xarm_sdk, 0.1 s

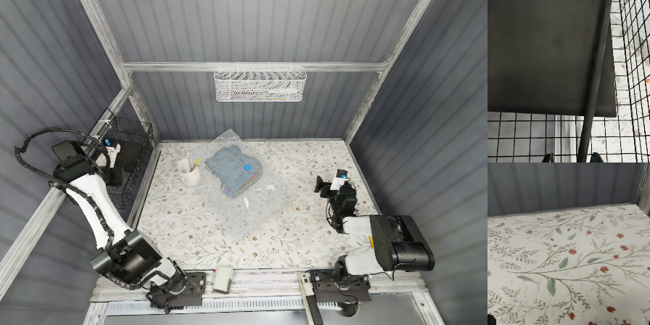R 377 -337 129, 96 -13 -24, -14 -99 -3, 95. L 305 507 306, 62 14 -77, -3 -98 -20, 23. Camera -120 62 885, 63 -1 -78, -2 -100 0
right.set_servo_cartesian([377.2, -337.1, 128.9, -172.3, -75.9, -15.8])
right.set_gripper_position(850)
left.set_servo_cartesian([305.2, 507.0, 305.7, -165.3, -37.0, -10.8])
left.set_gripper_position(207)

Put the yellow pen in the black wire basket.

left.set_servo_cartesian([296.6, 486.5, 328.6, -172.0, -29.8, -2.8])
left.set_gripper_position(205)
